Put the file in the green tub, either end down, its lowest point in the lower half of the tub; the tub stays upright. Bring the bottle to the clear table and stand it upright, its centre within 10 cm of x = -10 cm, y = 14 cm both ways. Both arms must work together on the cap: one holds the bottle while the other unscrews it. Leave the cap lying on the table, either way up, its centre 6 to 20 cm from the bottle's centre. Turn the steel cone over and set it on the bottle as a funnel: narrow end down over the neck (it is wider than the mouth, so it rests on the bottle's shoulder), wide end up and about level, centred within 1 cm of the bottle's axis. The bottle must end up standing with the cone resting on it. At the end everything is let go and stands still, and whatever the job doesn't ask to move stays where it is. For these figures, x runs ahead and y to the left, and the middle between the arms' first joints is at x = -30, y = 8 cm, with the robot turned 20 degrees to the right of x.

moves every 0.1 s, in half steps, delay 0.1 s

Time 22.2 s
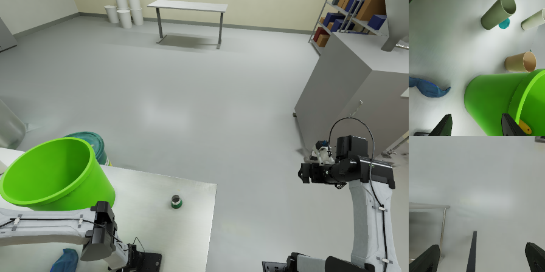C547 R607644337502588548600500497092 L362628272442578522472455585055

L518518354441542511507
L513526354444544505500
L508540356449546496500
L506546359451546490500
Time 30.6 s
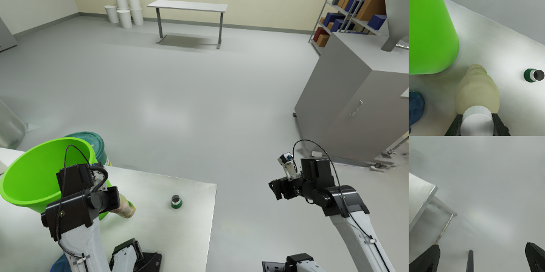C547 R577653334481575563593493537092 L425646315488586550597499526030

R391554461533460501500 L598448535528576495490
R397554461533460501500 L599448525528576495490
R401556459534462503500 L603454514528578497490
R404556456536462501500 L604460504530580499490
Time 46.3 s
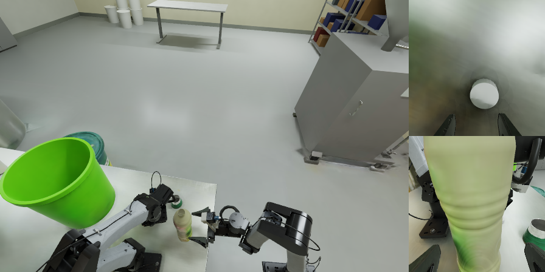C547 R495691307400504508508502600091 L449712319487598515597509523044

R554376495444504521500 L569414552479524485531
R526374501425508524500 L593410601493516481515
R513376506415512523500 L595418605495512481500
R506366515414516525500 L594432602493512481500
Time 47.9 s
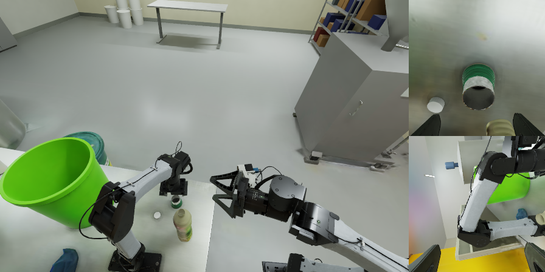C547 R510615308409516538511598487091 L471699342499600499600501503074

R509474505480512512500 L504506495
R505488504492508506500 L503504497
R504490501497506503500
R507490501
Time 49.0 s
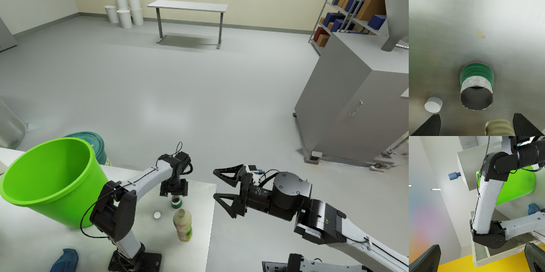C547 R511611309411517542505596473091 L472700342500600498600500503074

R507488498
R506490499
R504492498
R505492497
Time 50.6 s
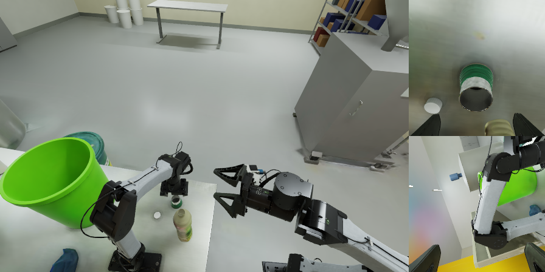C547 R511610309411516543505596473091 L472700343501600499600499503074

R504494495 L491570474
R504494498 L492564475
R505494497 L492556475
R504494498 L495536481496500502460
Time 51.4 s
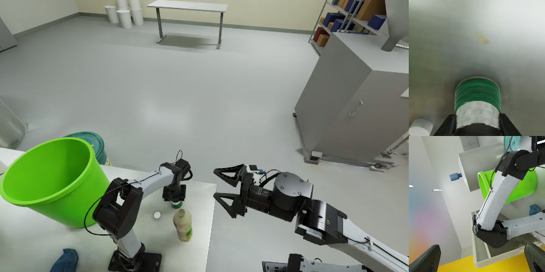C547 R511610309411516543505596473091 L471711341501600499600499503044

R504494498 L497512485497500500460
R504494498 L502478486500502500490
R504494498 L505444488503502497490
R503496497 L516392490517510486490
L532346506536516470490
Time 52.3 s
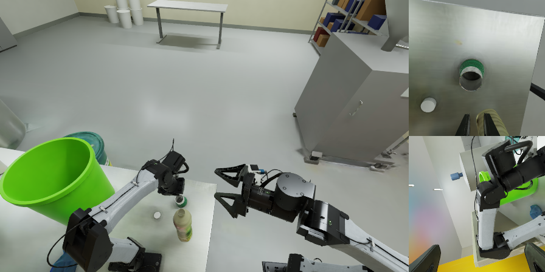C547 R512610308411515543504597474091 L476682339521595522598481489008

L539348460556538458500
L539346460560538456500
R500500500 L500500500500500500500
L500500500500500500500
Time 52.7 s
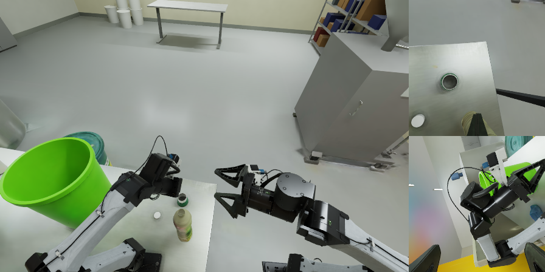C547 R512610308411515543504597474091 L481659334545579542588468465000

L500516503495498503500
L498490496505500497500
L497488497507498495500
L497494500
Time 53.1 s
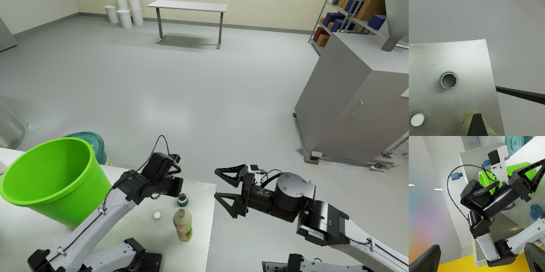C547 R512610308411515543504597474091 L482662334544581539589468466000

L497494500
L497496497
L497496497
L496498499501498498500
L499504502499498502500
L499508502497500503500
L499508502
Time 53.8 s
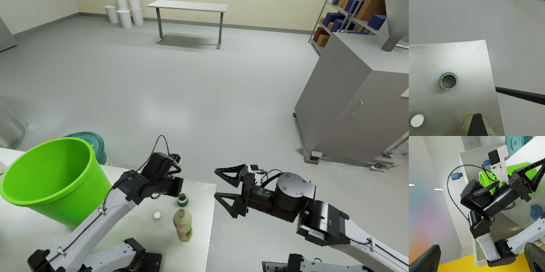C547 R512609308411515543504597474091 L482662335544581538589468466000

hold
hold
hold
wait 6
L499526507488494508540
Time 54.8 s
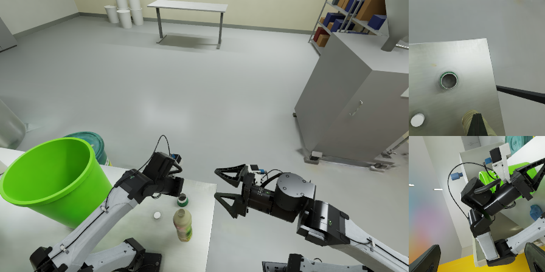C547 R512609308411515543504597474091 L482663335543582538589469466000

L497556516475486518540
L497596529459476531540
L494614539451468540536
L494620545450462544527
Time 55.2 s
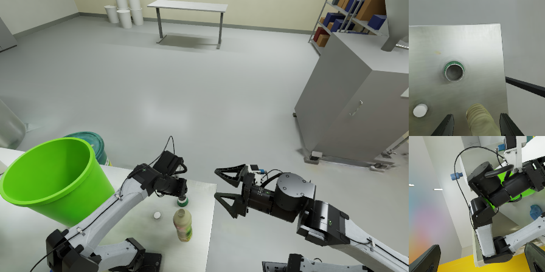C547 R512609308411515543504597474091 L481674336531592524594475475057

L493622546453458544509
L494610539465464536500
L494600529478470526500
L496558520490478515500
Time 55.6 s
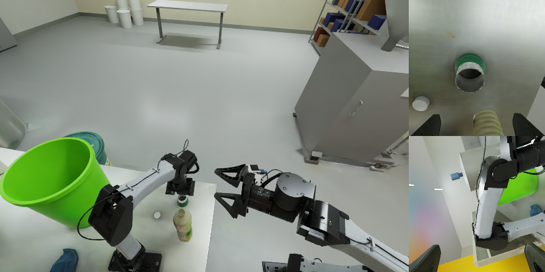C547 R512609308411515543504597474091 L480695341506600500600494495074

L498528514498486509500
L499510510502490504500
L499506510503492503500
L499508510502494501500
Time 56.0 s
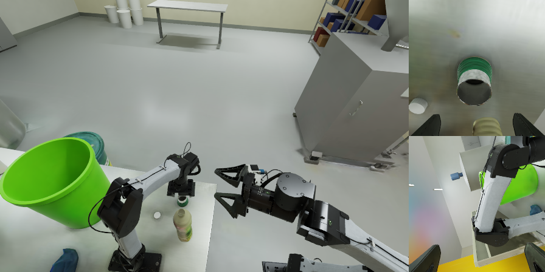C547 R512609308411515543504597474091 L480700341501600497600499499074

L499506510502494501500
L501506508502494501500
L501508508500494503500
L501508508500494503500
L501506508502494501500
L501506508502494501500
L501506508500494503500
L501508508500494503500
L501506508502494501500
L501506508
L501506508
L501506508
L501506508
L499508507
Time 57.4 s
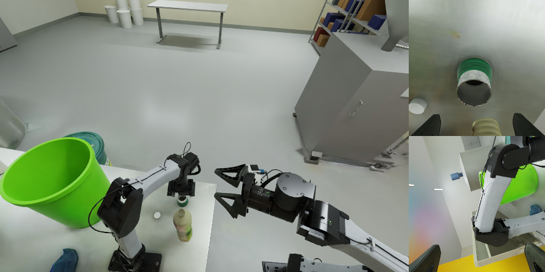C547 R512609308411515543504597474091 L480700342502600497600498501074

L499506504
L499504504
hold
hold
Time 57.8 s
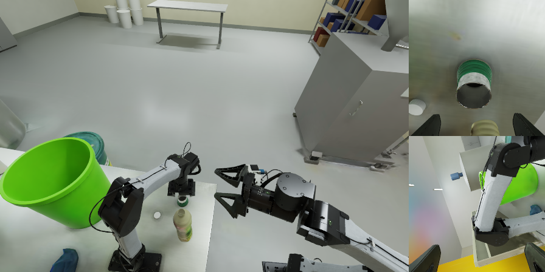C547 R512609308411515543504597474091 L480700342501600498600499502074

hold
hold
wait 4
L497526500
L496552499
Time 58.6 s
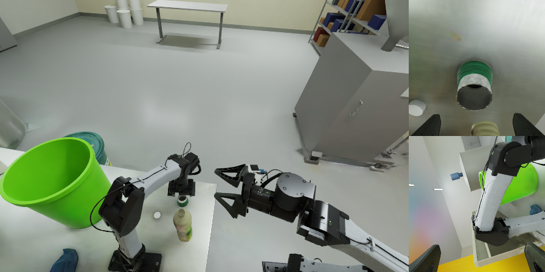C547 R512609308411515543504597474091 L480701343501600499600499502074

L489572488
L481582473489500507500
L482556475491502508500
L485530477492502506500
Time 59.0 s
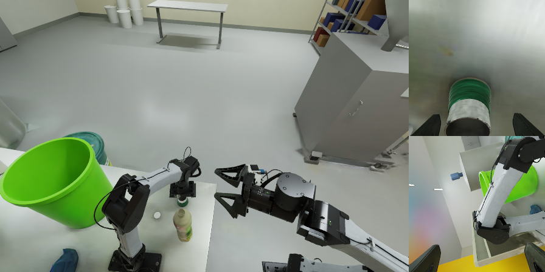C547 R512609308411515543504597474091 L481710345503600501600497503074

L489514483495502503500
L490512484
L490512484495502503500
L489512483495502503500
L489512483495502503500
L489512483495502503500
L489512483495502503500
L489512483495502503500
L493508486
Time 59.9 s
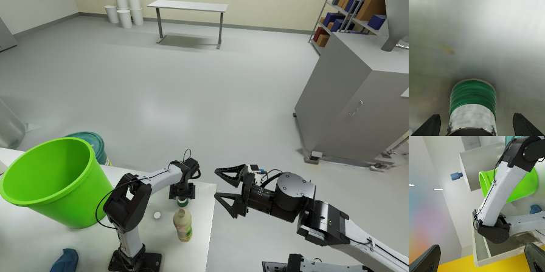C547 R512609308411515543504597474091 L480712344501600499600499503074

L496504492
L498502496
L498502496
L498502496
L498502496
L498502496
L498502496
L498502496
hold
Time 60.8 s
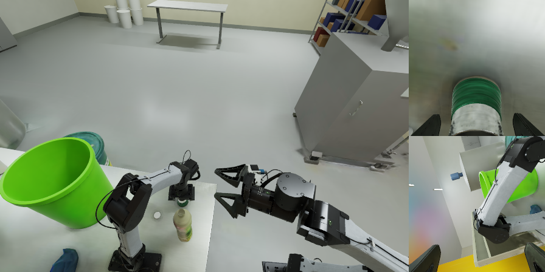C547 R512609308411515543504597474091 L479713342500600498600500503074

hold
hold
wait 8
L500498500500500500460
L500498500500500500460
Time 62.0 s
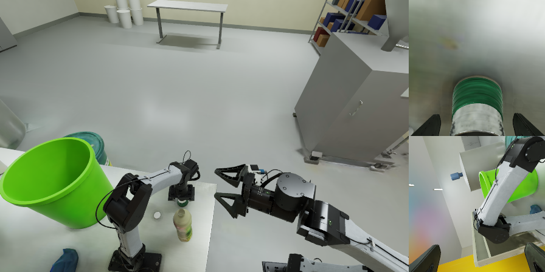C547 R512609308411515543504597474091 L479713342500600497600500502064

L500498500500500500460
L502498501500500500460
L500498500500500500460
L500498500500500500460
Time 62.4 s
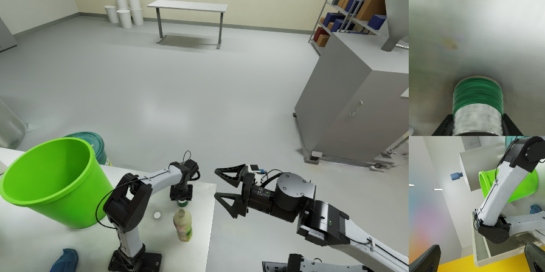C547 R512609308411515543504597474091 L479713342500600497600500502047

L504464501503502497490
L507430501505502494490
L517378501521510481490
L535336511540518468490
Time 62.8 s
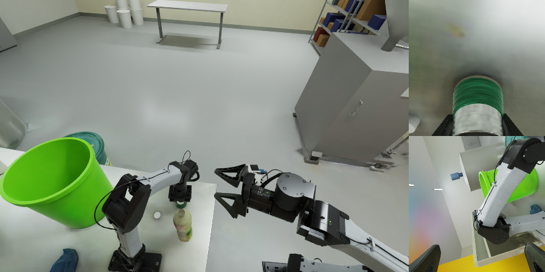C547 R512609308411515543504597474091 L477710340499600495600501501047

L541316503553528456490
L545318490555534452490
L542328475555538452490
L539334465554540454490
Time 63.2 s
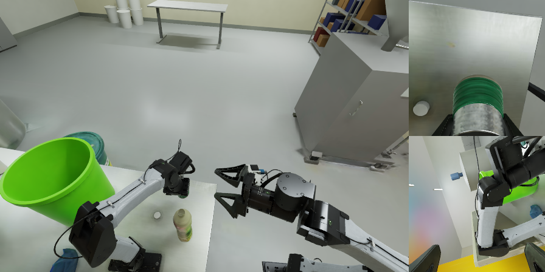C547 R512609308411515543504597474091 L480683340519596521598483488047

L538336461555540452490
L537338458558540452490
L535338451558540452490
L531342445558540455490
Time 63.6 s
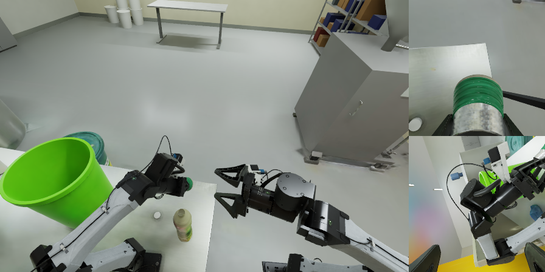C547 R512609308411515543504597474091 L484659335546577544588468464047

L529348441557540457490
L526350438557538457490
R486504507 L522354433559538458490
R473506514 L519360430557538459490
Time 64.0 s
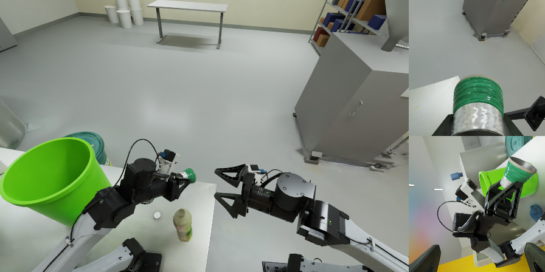C547 R512610308411515543504597474091 L488634328570545556571465439047

R461508519 L514388436548534467490
R458504519 L513414443539530475490
R474498512 L514454462522522487490
R489492504 L512480473509516495490
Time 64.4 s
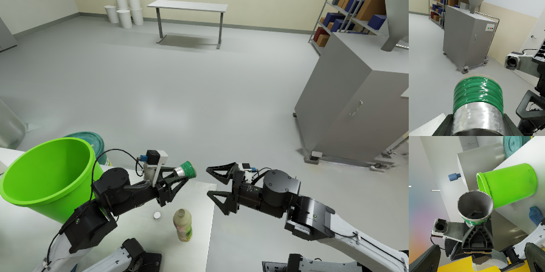C547 R506612311411517543506596473091 L488614320583514554556473421047

R498488499 L510490482504512498490
R498486499 L508490484504510498490
R498486499 L507490485504508498490
R498486499 L506490487504508498490
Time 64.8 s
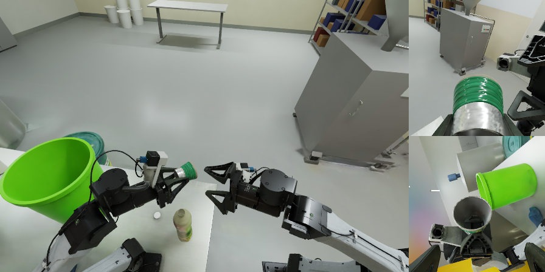C547 R505613312411517543506596473091 L489614319585513552553474419047

R498488499 L505490488503506497490
R498488499 L505490488503506497490
R498492499 L505490488503506497490
R498494499 L505488488503506497490
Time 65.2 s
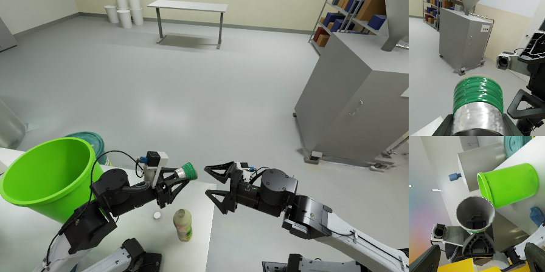C547 R505612312411517543505596474091 L489614319585513552553474419047

R498494499 L505488488503506497490
R498494499 L505488488503506497490
R498494499 L505488488503506497490
R498494499 L505488488503506497490
R498494499 L503488490503506497490
R498496499 L501490493
L499490494
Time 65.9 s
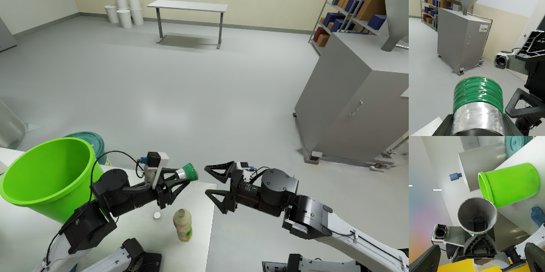C547 R505611311411516543505596474091 L490614318586512550551474418047

L499492494
L498492496
L497492497
L497492497
L497492497
L497492497
L497492497
L497492497
R478504508500500500491 L497492497
R457504514500498500491 L497492497
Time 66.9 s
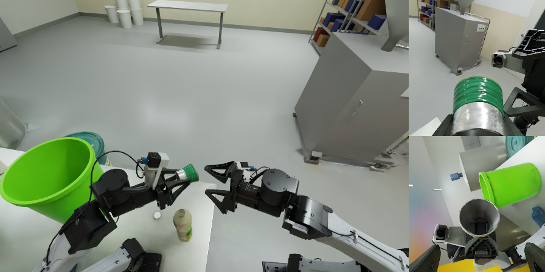C547 R505611312411515543504597475089 L490614317587512548550474417047

R436510520498500499495 L497492497
R432510522 L497492497
R441506518 L498492499
R451502519 L498492499
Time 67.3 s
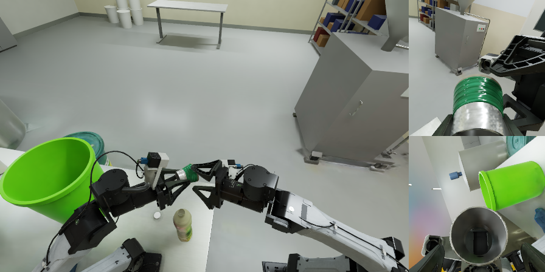C547 R494612314411516542505597475083 L490614317587512548550474417047

R473498511499502502460 L498492499
R488496505499500502460 L498492499
R499494502499500502460 L498492499
R500498500497500500460 L497490500
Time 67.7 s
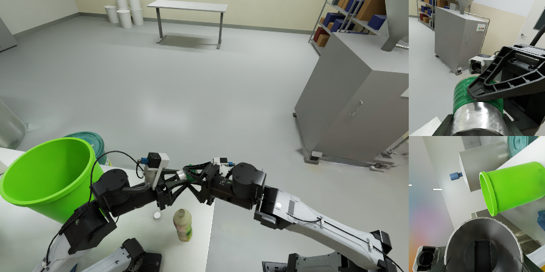C547 R490613316411515543504597475053 L490614317587513548550474417047

R499498502497500500460 L497490500
R499498502497500500460 L497490500
L497490500504498498520
L497490500504498498520
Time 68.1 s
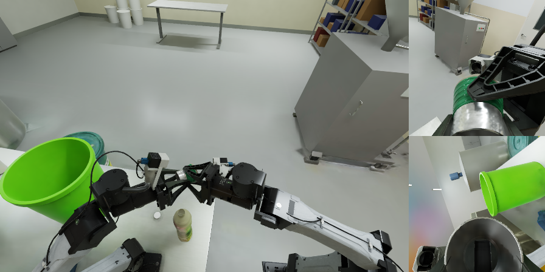C547 R490612316411515543504597475053 L490614317587512548550474417047

L496492502503498497518
L497496500
R501492498
R501494498
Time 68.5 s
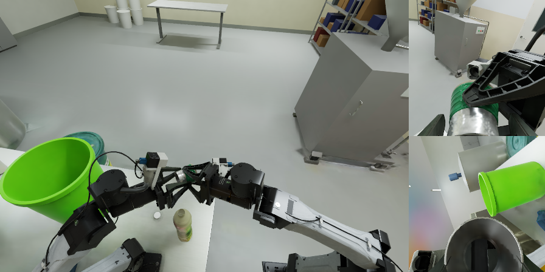C547 R489613317411516543505596474053 L490612317587510548549475417065

L474498491
L450494479499496502500
L431476495503482497500
L429450516508470491500
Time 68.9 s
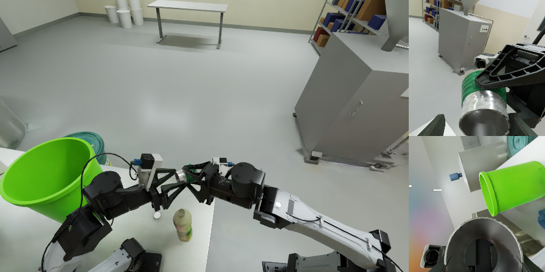C547 R489612317411515543504596474053 L485613317584512552554474420065

R499504494516494490490 L429442535510460488500
R497508487532486480490 L425446549507450488500
R494514482554478467490 L434452541505454488500
R491516477569472461490 L438452537505458488500
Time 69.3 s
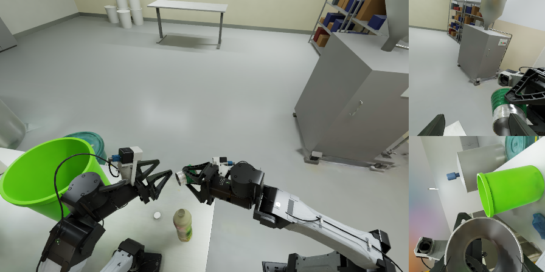C547 R489614316411518543511598481053 L474606322572505570568475431066

R486516476577466458490 L458468528502470491500
R485522474581464456490 L475482521498482493500
R483522473583462454490 L488492514497490495500
R485522472585460454490 L491492511498494496500
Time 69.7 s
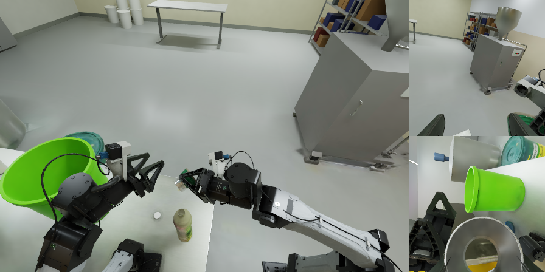C547 R489618314410524537532593516053 L468602325562501578576474440066

R486520473587460455490 L492492506498494496500
R488518474586460457490 L495494506
R489518475586460457490 L496494505
R488518477587458458490 L495494506
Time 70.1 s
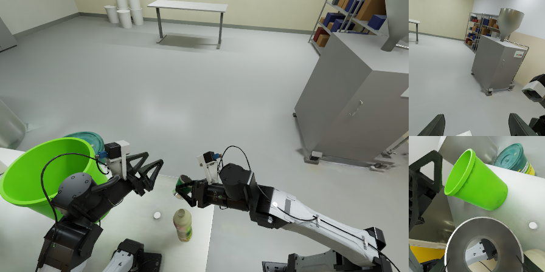C547 R488622310411533531545569556053 L467602326561501580577474442066

R490520478587458458490 L496494505
R491524479586460457490 L496494505
R489542483578460456490 L497494503
R489560488574464455490 L497494503
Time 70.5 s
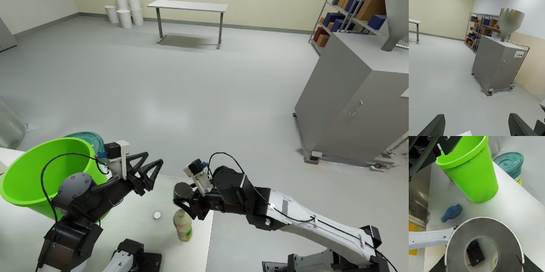C547 R487627307413541527541532586053 L467602326560501580577474442066

R491580498551474464490 L497494503
R496594502530484470490 L496494505
R499582504515494479490 L496494505
R500560503507498485490 L497494503
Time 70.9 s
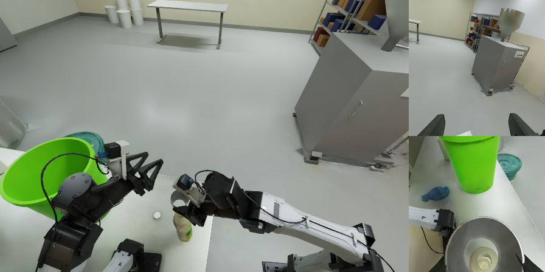C547 R485635306416548526532504595053 L467602326560501580577474442066

R500536503504498493490 L497494503
R502530501502498494490 L496494505
R503532500501500493490 L497494503
R503532500501500493490 L499494504
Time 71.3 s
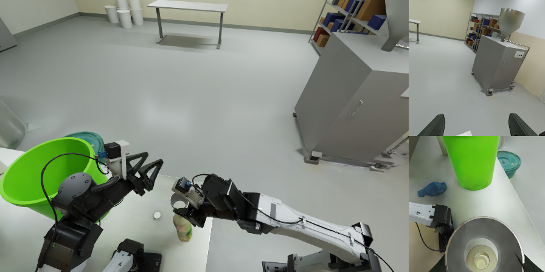C547 R485637306417549526531502595053 L467602326560501580577474442066

R503532500501500493490 L496494505
R503532500501500493490 L496494505
R503532500501500493490 L497494503
R503532500501500493490 L499494504
R503532500501500493490 L497494503
R503524500 L496494505
R500512500 L497494503
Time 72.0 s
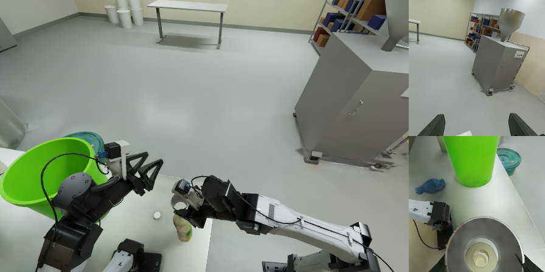C547 R485640306418551527531501595053 L467602326560501580577474442066

L497494503
L497494503
L497494503
L497494503
L496494505
L497494503
L497494503
L497494503
L497494503
L497494503
L496494505
L496494505
R500512497498498499490 L497494503
R499524492498498496490 L499494504
